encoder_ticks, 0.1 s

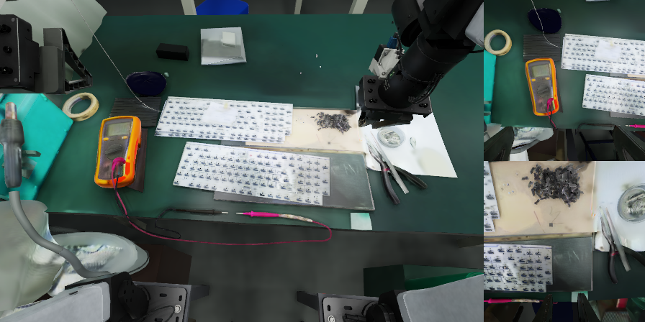R joints 2 100 90 -74 -1 7, 342 -215 160, 11 2 -99, -8 -100 -3, 24. L joints 14 77 99 -83 6 10, 278 278 321, 51 1 -86, 2 -100 0, 92. Camera 56 3 530, 46 6 -89, 6 -100 -4
2075,3184,3069,1209,2037,2127,24,2203,2920,3178,1105,2121,2167,92

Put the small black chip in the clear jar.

2099,3273,3110,1229,2046,2175,23,2203,2920,3178,1105,2121,2167,92
